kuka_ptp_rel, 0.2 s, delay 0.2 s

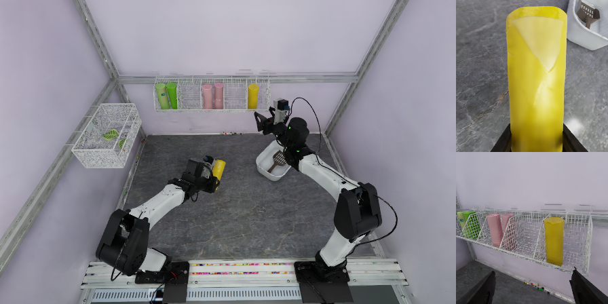R joints 19 101 80 27 -8 4, 517 -95 376, 88 46 10, 47 -88 -6, 71. L joints -24 83 50 -15 13 -8, 341 118 119, 51 -46 -73, -42 -87 26, 42. Camera -118 58 896, 63 -1 -78, -1 -100 0

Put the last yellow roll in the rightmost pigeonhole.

R: PTP_REL {A1 -0.77, A2 -1.84, A3 -5.64, A4 3.64, A5 -5.95, A6 1.32}
R: GRIP(72.0)
L: PTP_REL {A1 0.20, A2 1.04, A3 -1.35, A4 6.42, A5 2.72, A6 0.61}
L: GRIP(0.0)
